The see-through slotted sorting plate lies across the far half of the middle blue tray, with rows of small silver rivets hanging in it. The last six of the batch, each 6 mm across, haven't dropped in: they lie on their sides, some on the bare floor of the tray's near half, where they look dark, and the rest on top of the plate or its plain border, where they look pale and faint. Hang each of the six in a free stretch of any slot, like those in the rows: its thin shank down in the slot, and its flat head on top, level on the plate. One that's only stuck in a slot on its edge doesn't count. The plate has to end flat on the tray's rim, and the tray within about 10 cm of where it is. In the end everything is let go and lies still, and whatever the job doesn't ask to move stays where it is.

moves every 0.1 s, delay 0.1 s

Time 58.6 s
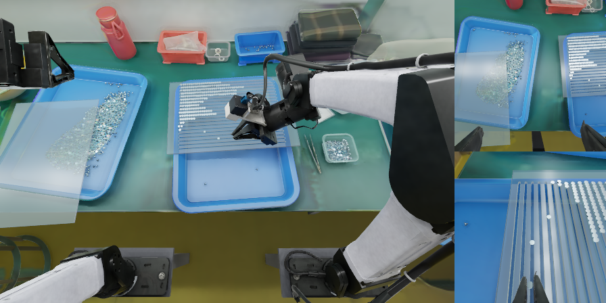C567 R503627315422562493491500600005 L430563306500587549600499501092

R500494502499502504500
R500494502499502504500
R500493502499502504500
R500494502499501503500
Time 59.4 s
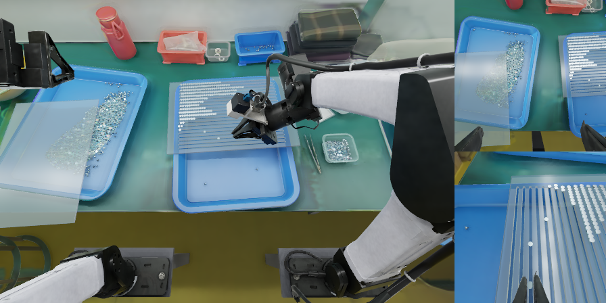C567 R503626316420559494493501600005 L430563306500587549600499501092

R500498501
R500498501
R500498502
R500498502
R500498502
R500498502
R500498502
R500498502
R500498502
R500498502
R500498502
R500498502
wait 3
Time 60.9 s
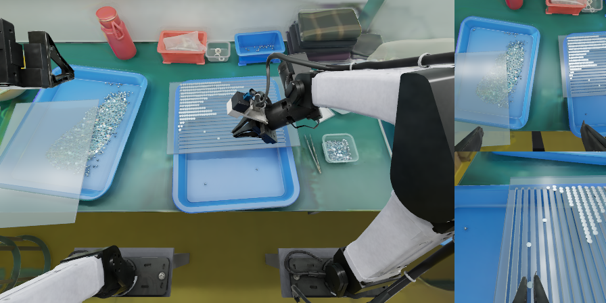C567 R503625316420559494493501600005 L430563306500587549600499501092

hold
R500501500
R501502499
R501503499
R501504498
R501506497
R501507496
R501507496
R501507496
R501507496
R501507496
R501507495
R501507495
R501505496
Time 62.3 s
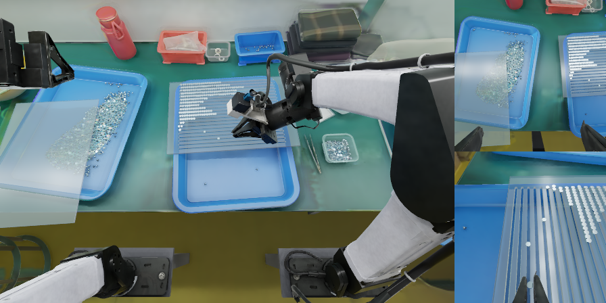C567 R503626316420559494493500600005 L430563306500587549600499501092

R501504498
R500503499
R500502499
R500502499
R500502499
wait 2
R501501501
R502501502500501500500
R502501502
R502500502
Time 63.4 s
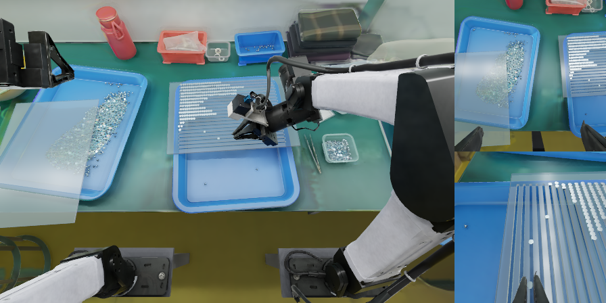C567 R504627316420559494494501600005 L430563306500587549600499501092

hold
hold
hold
R500500500499500500514
R500500500499500500510
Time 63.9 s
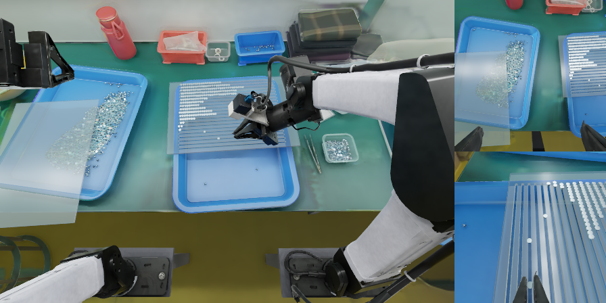C567 R504627316420559495494501600007 L430563306500587549600499501092

hold
hold
hold
hold
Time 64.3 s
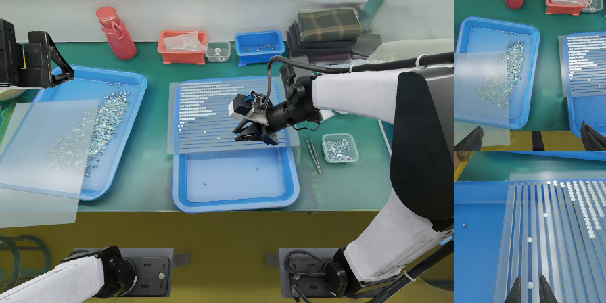C567 R504627316420559494494501600015 L430563306500587549600499501092

hold
R497486499503500501500
R495473497506500501500
R490471491506503495500
R487472485505506488500
R481482474500508482500
R481491472498511478500
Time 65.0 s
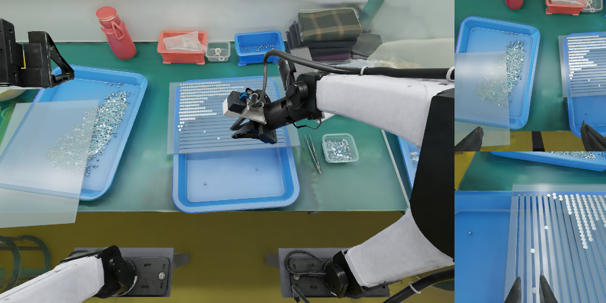C567 R501620313423564499495496600015 L430563306500587549600499501092

R481496470498514476500
R481498470498516474500
R480501473498517474500
R479502478498518474500
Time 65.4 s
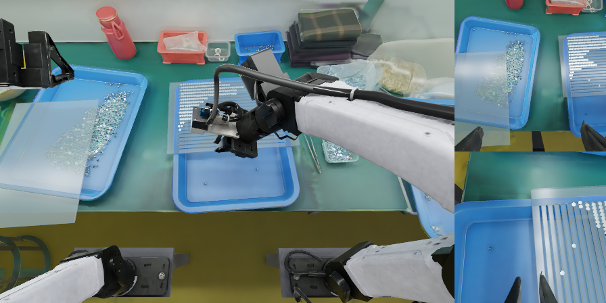C567 R492618301441581501500498600015 L430563306500587549600499501092

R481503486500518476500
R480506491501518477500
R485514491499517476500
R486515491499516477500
